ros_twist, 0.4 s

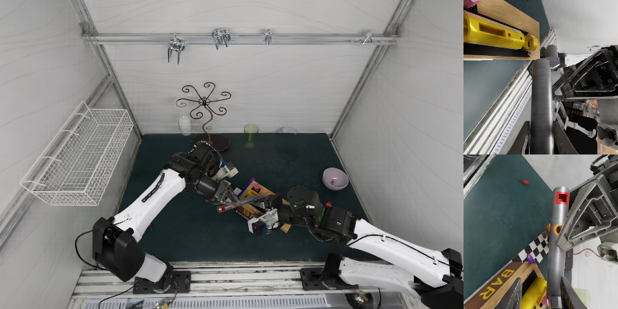R 164 -22 257, 40 77 -49, 64 15 76, 40. L 184 42 260, -28 -82 -50, -36 -40 85, 22. Camera -135 66 887, 64 -2 -76, -2 -100 1

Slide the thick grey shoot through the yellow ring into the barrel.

right_twist: {linear: {x: 0.030, y: 0.038, z: -0.022}, angular: {x: -0.03, y: -0.12, z: -0.13}}
right_gripper: {position: 0.039}
left_twist: {linear: {x: -0.001, y: 0.000, z: 0.001}, angular: {x: 0.00, y: 0.02, z: 0.01}}
left_gripper: {position: 0.000}
